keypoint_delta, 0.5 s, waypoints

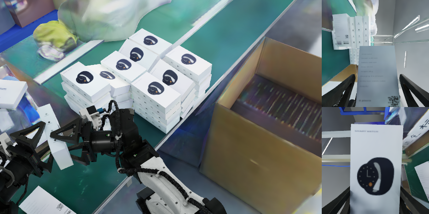R -263 648 402, -100 0 -5, 0 100 0, 79. L -304 649 423, 41 2 91, -1 -100 2, 94. Camera 912, 0 78 63, 100 1 0

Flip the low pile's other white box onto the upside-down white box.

R494500492501511485502490487 L500500500500505500500496500
